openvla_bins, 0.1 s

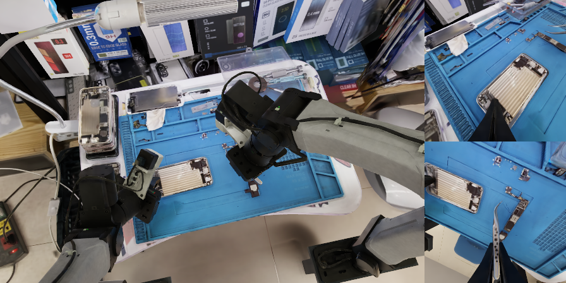R 69 53 741, -18 38 91, 79 -50 37, 10. L -125 89 788, 40 -32 85, 86 46 -23, 0. Camera 780, 0 -37 -93

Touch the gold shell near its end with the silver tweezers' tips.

134 121 132 137 126 129 0 128 128 128 128 128 128 0
